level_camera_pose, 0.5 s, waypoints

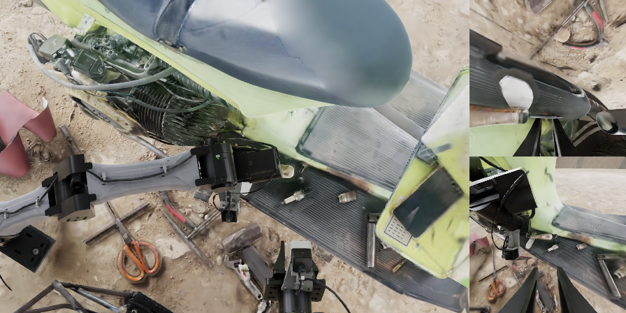R 102 1188 75, 1 43 90, 100 4 -3, 30. L -2 1312 266, 10 94 34, -99 9 5, 17. Camera 1593, 0 98 20, 100 0 0
R525797269501543590600504497030 L500828317510594534401509505017

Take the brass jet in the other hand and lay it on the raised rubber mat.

L499827316510594534400509505000
